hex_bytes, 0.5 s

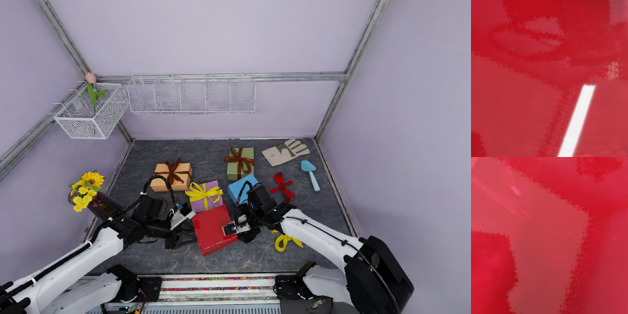R -9 703 241, -68 73 4, -33 -36 87, 78. L -158 683 202, 80 61 2, 33 -41 -85, 44. Camera 791, 0 77 64, 100 1 0

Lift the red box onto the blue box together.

7EF7F27F27FD7ED8121CA8108037FF8048027F97D2
